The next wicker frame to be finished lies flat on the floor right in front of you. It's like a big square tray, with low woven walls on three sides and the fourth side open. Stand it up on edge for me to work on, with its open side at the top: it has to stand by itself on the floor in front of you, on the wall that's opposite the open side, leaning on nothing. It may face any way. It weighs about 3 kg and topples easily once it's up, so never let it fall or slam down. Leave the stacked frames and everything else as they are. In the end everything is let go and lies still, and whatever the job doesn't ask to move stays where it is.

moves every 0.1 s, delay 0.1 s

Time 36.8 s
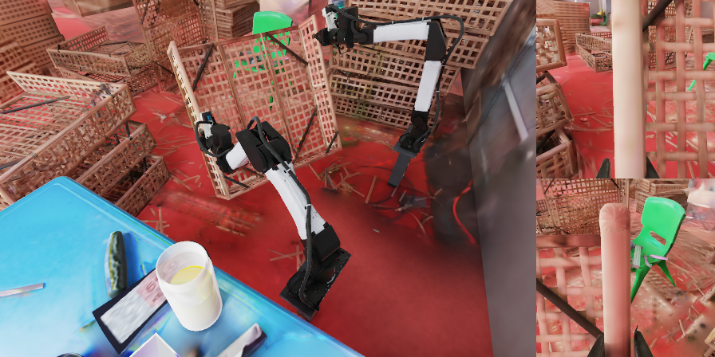C544 R553601581448522583584498554017 L437657477446502584584496554017

R486475536504496509490 L486439526511498510490
R486476536504496509490 L487439526512498510490
R485477538504495509490 L486440528512498510490
R483478541504495509490 L485442530512498510490
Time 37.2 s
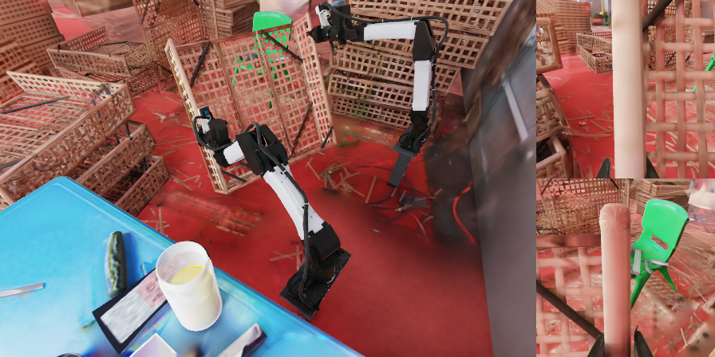C544 R549601590448522582584497554017 L433657485445502584584496555017

R484480540504495509490 L487442528512498510490
R489480531503495509490 L491441521511498510490
R493478525504495509490 L493439516511498511490
R497484517504496510490 L495448510511499511490
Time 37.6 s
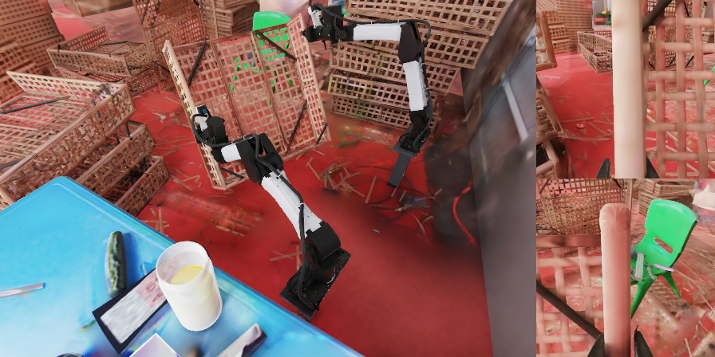C544 R542605602447523582583496555017 L429662494444503583583495556017

R499489512504496510490 L496458506512499511490
R499498509502496508490 L497468503509499510490
R500508509499497506490 L497476503505499508490
R501516508497497504490 L498483503502500506490
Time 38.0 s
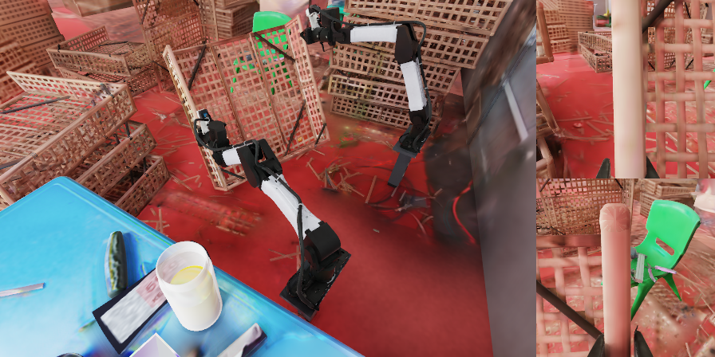C544 R540607604446522581583495556017 L429666496443501582582494557017

R500522508496497503490 L497492502500500505490
R499527508495497502490 L497499502499500504490
R499526508495497502490 L497499502499500504490
R498529507495497501490 L498504502498500503490
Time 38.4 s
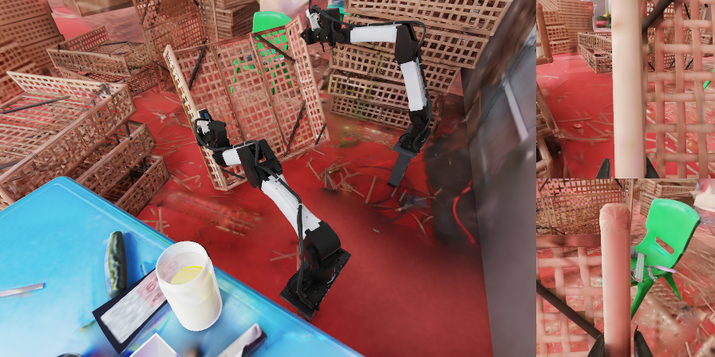C544 R541607604446522581583495556017 L429666496443501582582494557017

R498532506494497500490 L498509501497500502490
R498534506494497500490 L498512501496500502490
R497536506494497500490 L498515500496500502490
R497539506493497499490 L498518500495500501490
R497540506493497499490 L498521500495500501490
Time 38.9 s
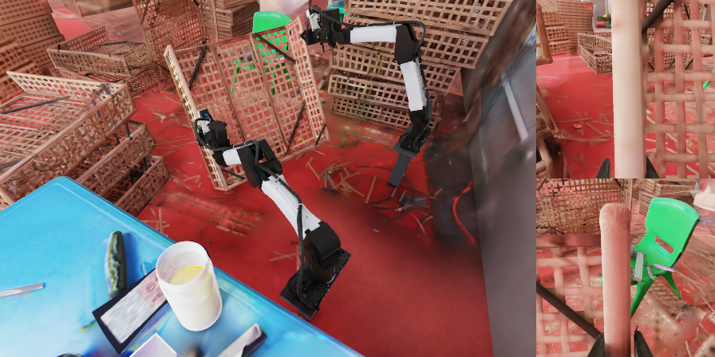C544 R541608605447522582583496556017 L429666497443500582582495557017

R496541506493497498490 L498524499495500500490
R496543505493497498490 L498527499494500500490
R496542505493497498490 L498527499494500500490
R496542505493497498490 L498526499494500500490
R496541505493497498490 L497526499494500500490
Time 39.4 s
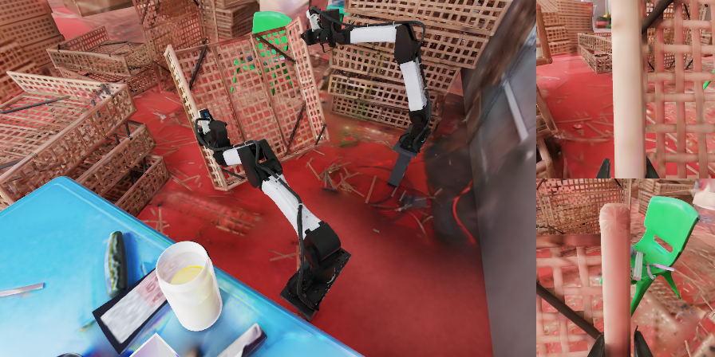C544 R541609605447523582583496555017 L429666497443500582582495557017

R497541505493497498490 L497526499494500500490
R497541505493497498490 L497526499494500500490
R495538503493496498490 L496526498494500499490
R494532500494496498490 L494526496495500499490
R491524495495496498490 L492526494495500498490
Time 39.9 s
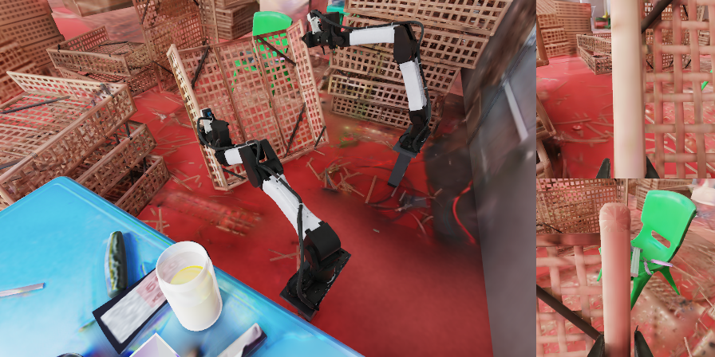C544 R543613608448524582584497554017 L431666498444500583583497556017

R489518491496495498490 L490526493496500497490
R488516490497494498490 L489526492496499497490
R488515490497494498490 L488526492496499497490
R489515490497495498490 L488526492496499497490
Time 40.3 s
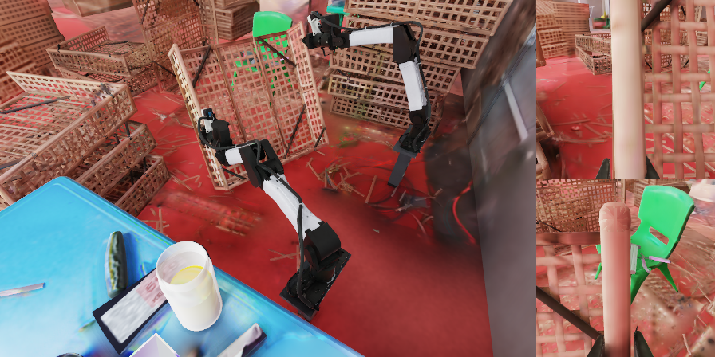C544 R544615610449525582585498553017 L432666499444500583583498556017

R489513490497495498490 L488526492496499497490
R489512490497495498490 L488525492496499497490
R489512490497495498490 L488525492496499497490
R490512489498495499490 L489525491496499497490
R491513487498495499490 L490526490496499497490
R494514482499495499490 L492527486496499497490
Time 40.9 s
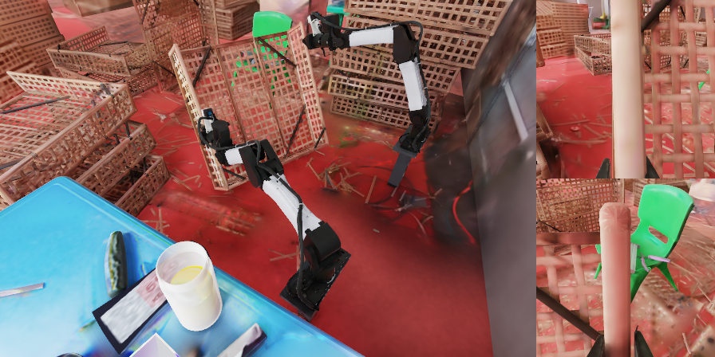C544 R544616610449525583585498553017 L432666499445500583583498555017

R497512476499495498490 L495528483496498497490
R505515469499495498490 L499530478495498496490
R509518465499495497490 L503532475493498495490
R513519463500495497490 L506532473491498494490
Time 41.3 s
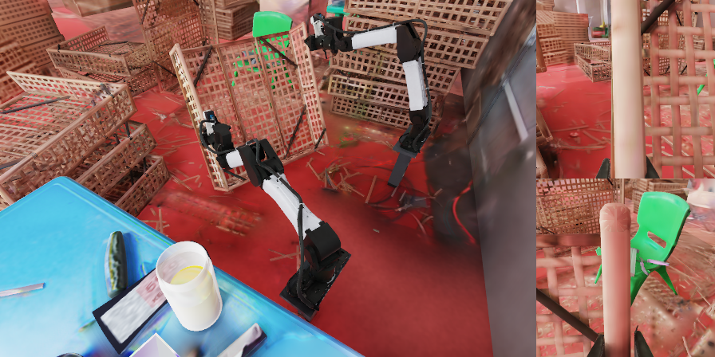C544 R547615606449520584585498553017 L434666496445494584584498554018

R516521463500495497490 L508533473490498494490
R520519461500495497490 L511532472490498494490
R523518461500495496490 L513531471490498494490
R516520470498495495490 L509531478490498493490
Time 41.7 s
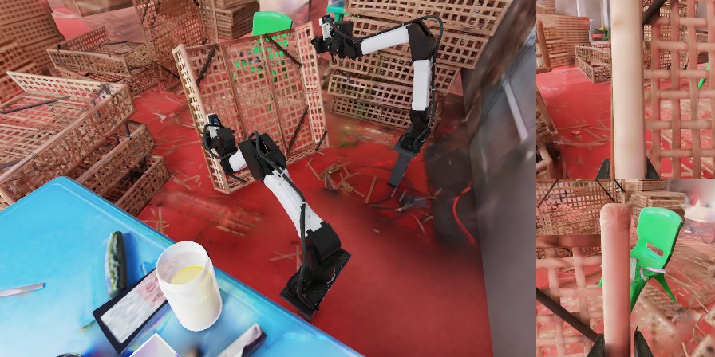C544 R554612596447511584585499553017 L438665490446493584584498554017

R516520470497496494490 L509531477490498493490
R519518467498496493490 L512529475490498494490
R520518467498497493490 L512529474490498494490
R520517466498497493490 L512529474490498494490
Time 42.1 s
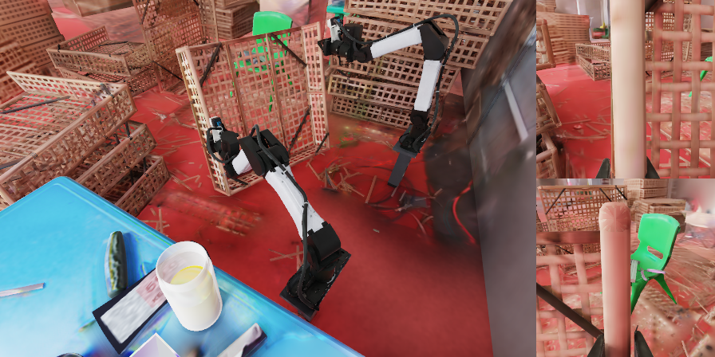C544 R560610586446507584584499554017 L442666484445495584584498555018

R521517464499497493490 L513528472490498494490
R520516466499497493490 L513527473490498494490
R521516465499498493490 L513527473490498494490
R522515463500498493490 L514526472490498494490
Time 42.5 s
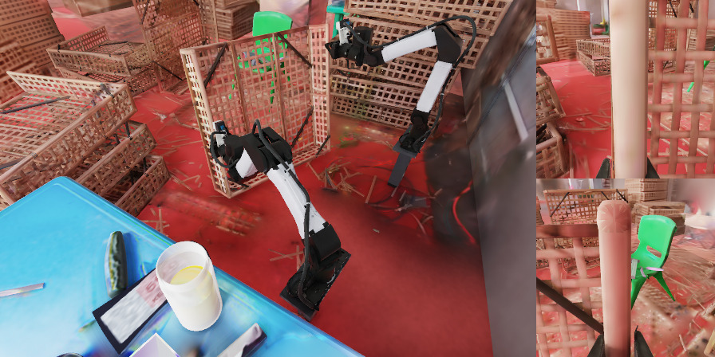C544 R566610577445506583584500555017 L446666478445496584584497555017

R520515466500498493490 L514526473490499494490
R520515466501497493490 L514525473490499494490
R521514465501497493490 L515525471490499494490
R520514467502497493490 L514524472491498494490
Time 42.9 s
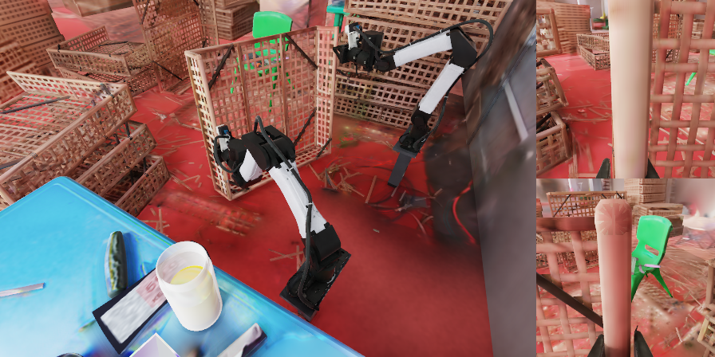C544 R574610565445504584584500555017 L451668471445500583583497555017

R520513467502498493490 L514524472491498494490
R521513466503498493490 L515524471491498494490
R520512469503498493490 L515522473491499494490
R520512468503498493490 L516523472491499494490
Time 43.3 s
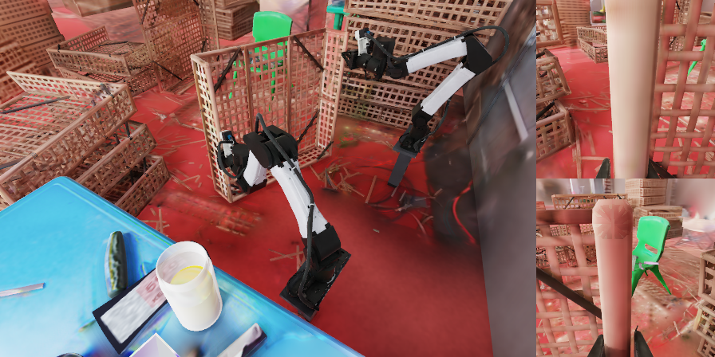C544 R582611554445502583583500555017 L455670464445504583583497555017

R520512469504498493490 L517523471491499494490
R520511471504499493490 L516523472491499494490
R517510475504499493490 L515522475491499494490
R515509480504499493490 L514521477491499495490
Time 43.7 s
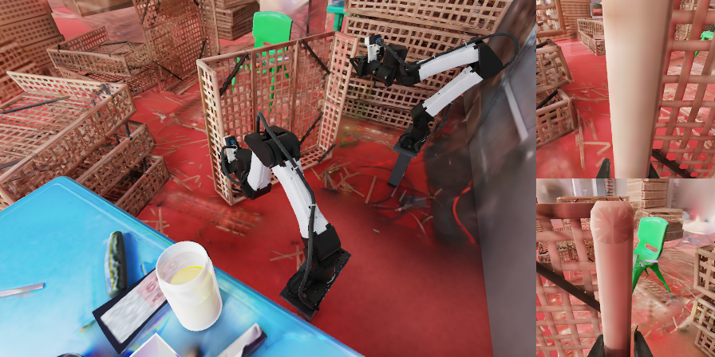C544 R588613543444500583583500556017 L458673458445508583583497556017

R513508483504499493490 L513519479492499495490
R510506487504499493490 L511518481492499496490
R508505490504500493490 L510517483493499496490
R507504492504500494490 L509516484493499496490
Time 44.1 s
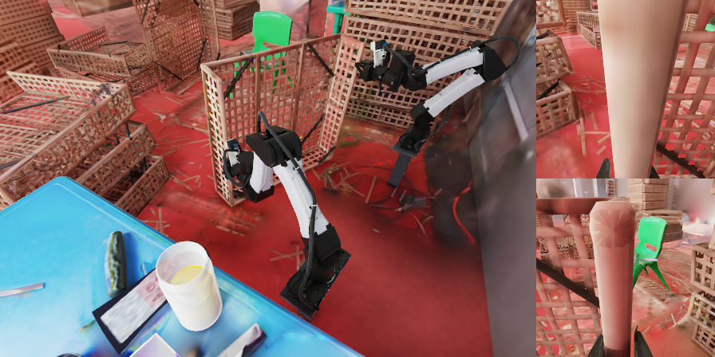C544 R592615537444499583583499556017 L461674455445511583583497556017

R506504493504499494490 L509516485493499496490
R506503494504499494490 L509515485493499496490
R505503495504499494490 L509515486494499497490
R505502496504500494490 L508515486494499497490
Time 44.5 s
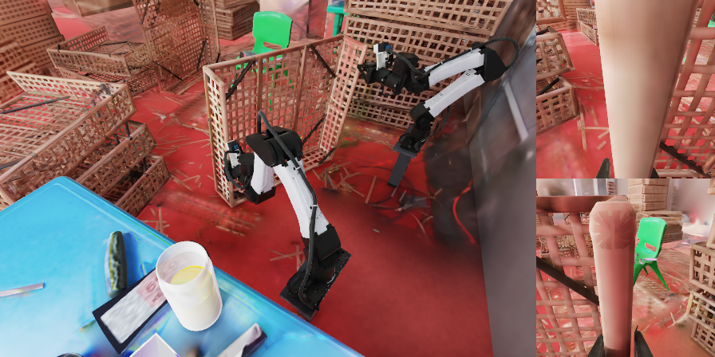C544 R594616534444499583583499556017 L462675453445513583583497556017

R504502496504500494490 L508515486494499497490
R503501498504500494490 L507514487494499497490
R502501500504500494490 L507513488494499497490
R501501501504499494490 L507513489494499497490
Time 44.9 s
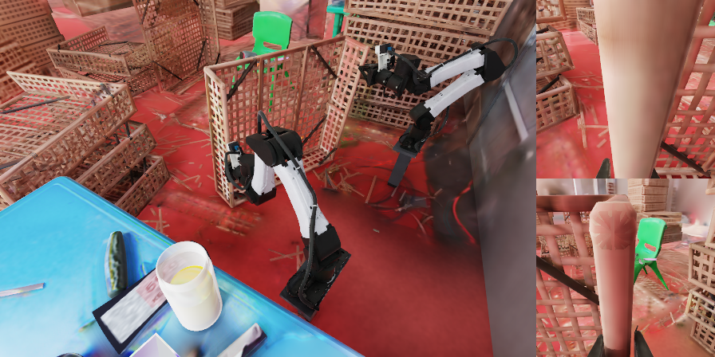C544 R595616532444498583583499556017 L462676453445513583583497556017

R501501501504499494490 L507513489494499497490
R501500502504500494490 L507513489494499497490
R501500502504500494490 L507513489494499497490
R500501502504500493490 L506513491495499497490
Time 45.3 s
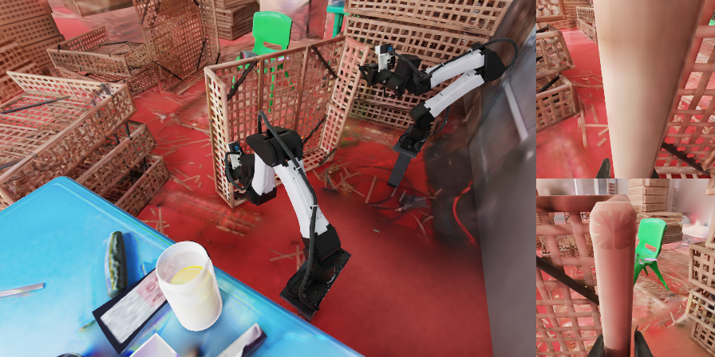C544 R595616532443498582582499557017 L463676452445513583583497556017

R500501502503500494490 L505513491495500497490
R500500502503500494490 L505513491495500497490
R499500501503500494540 L505513492495499497540
R499500501503500495540 L505513491495499497540
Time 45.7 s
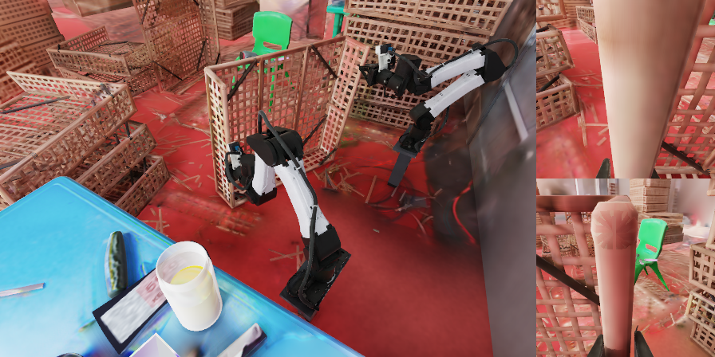C544 R595616532443498582582498557017 L463676452445513582583497556017

R499502502499501499530 L505518491493499496531
R499509503495502504505 L506540490489499494505
R500508503493502507500 L506544491489500493500
R501507502492502508500 L503533495492500496500
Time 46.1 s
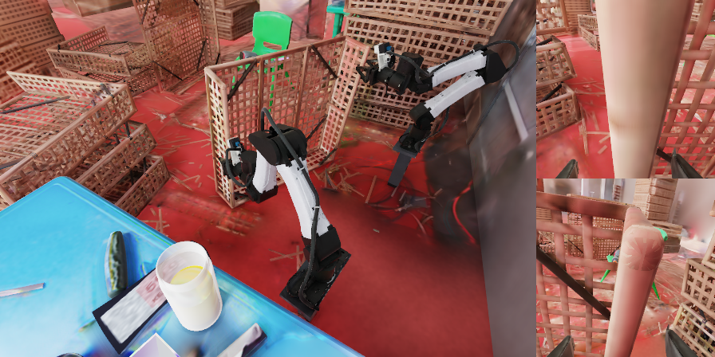C544 R595614532441497581580483558059 L463670451445510583583497556060

R501505501493501509500 L503527496494500497500
R501504501493501509500 L502516498496500498500
R503503498494500509515 L502506497498500499516
R505502495494499508515 L503500496499500500516
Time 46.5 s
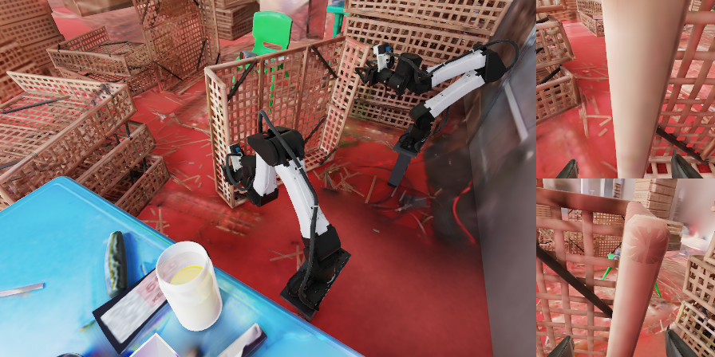C544 R595615532441498581580485558063 L464678450445518582583497556064

R509502489495497507508 L506497491499500500507
R513502482495496506500 L507492488
R515503479495495506500 L508484487501500500500
R516507480495496505500 L507474489503500502500
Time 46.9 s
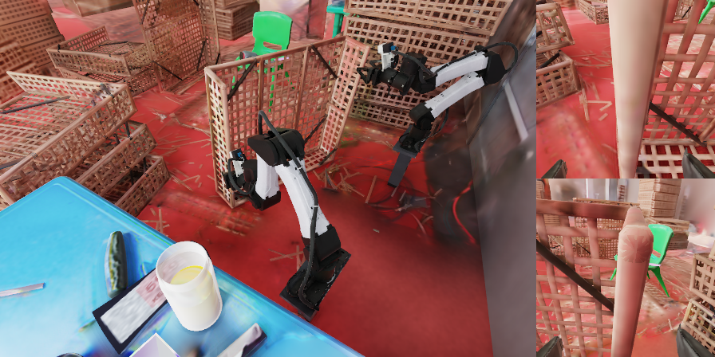C544 R597613528438497578578491562074 L467683445446524580583498556075

R513509488496498503500 L503470494505500503500
R511511490497499502500 L502474495505501502500
R510511490497499502500 L503478495504501502500
R509512489497498501500 L502477494504500502500
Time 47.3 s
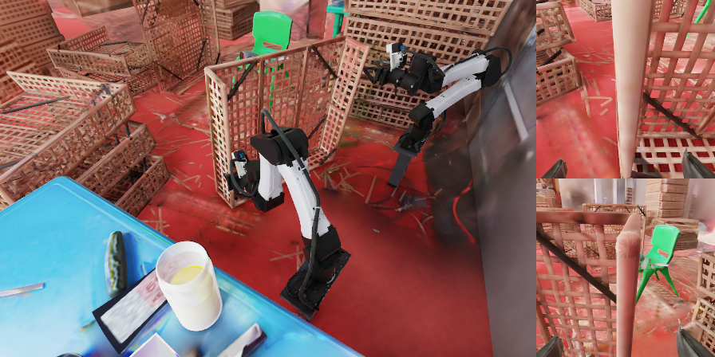C544 R601612523434496575575496566074 L469681442446525580582498557075

R509511492497499501500 L502476496505500502500
R508511493 L501476498505500503500
R507511493498499501500 L500477498505501502500
R507511493 L500477497505501502500
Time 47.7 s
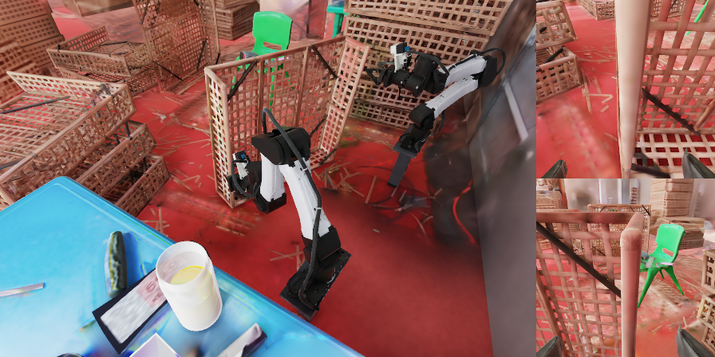C544 R603612520432496574574498568074 L471680439446526580582498557075

R507510493498499501500 L501477497505501502500
R506509495 L501478499505501502500
R504509498 L501479502505501502500
R503510499 L500479503505501502500
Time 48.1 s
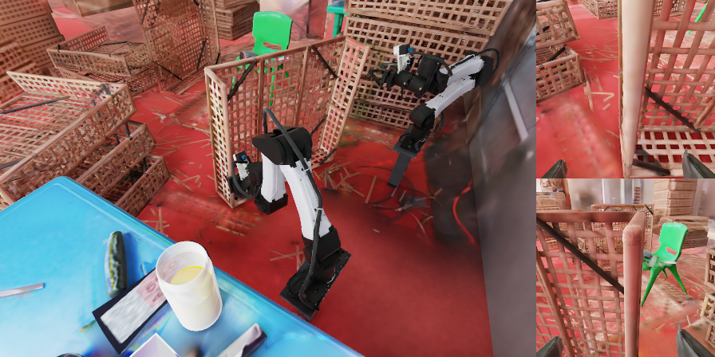C544 R604612518431496572573499569074 L471679437445526579582498557075

R502510499 L500479504505501502500
R501510498 L499480504505501502500
R501509498 L499481504505501502500
R501507499 L500485503504501502500
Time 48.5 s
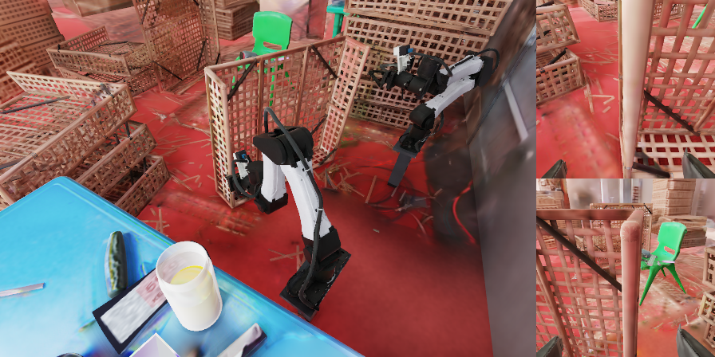C544 R605613518432496573573499568074 L471677437445525580582498557075

R501504500 L500491502
L501495502
L501498501
hold
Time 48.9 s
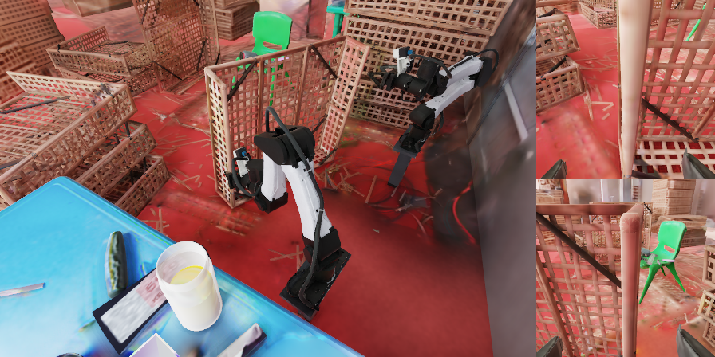C544 R605614517432497573573498568074 L471674438445522581582497557075

hold
hold
hold
hold
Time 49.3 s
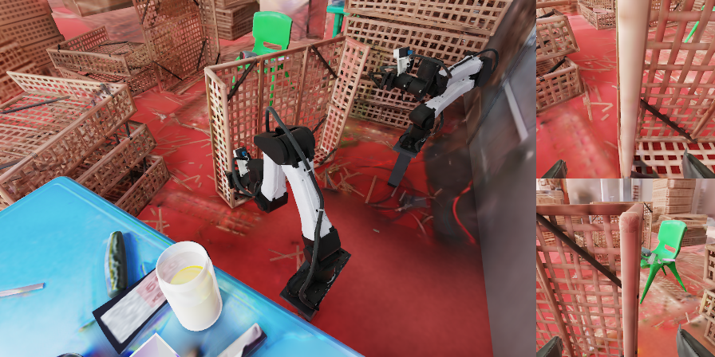C544 R605615517432497573573499568074 L471674438445522581583497556075

hold
hold
hold
hold
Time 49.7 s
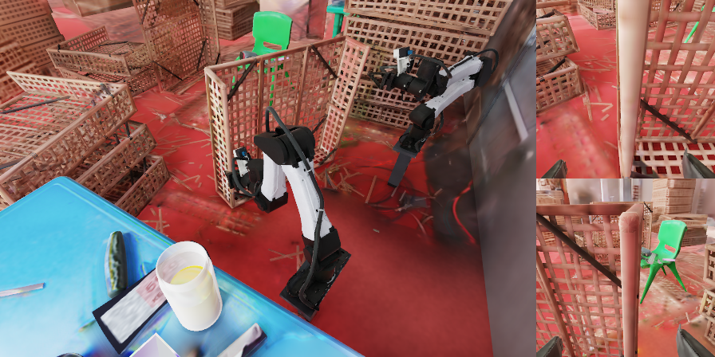C544 R605615517432497573573499568074 L471674438445521581583497556075

hold
hold
hold
hold
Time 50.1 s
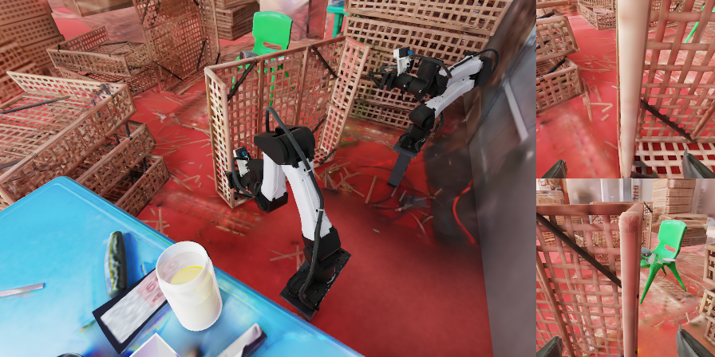C544 R605615517432497573573499568074 L471674438445521581583497556075

hold
hold
hold
hold
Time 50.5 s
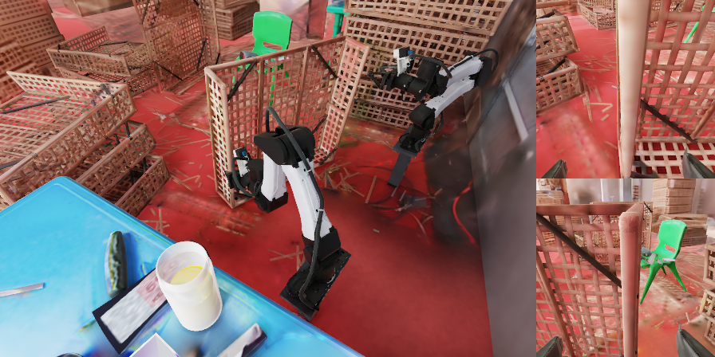C544 R605615517432497573573499568074 L471674438445521581583497556075

done
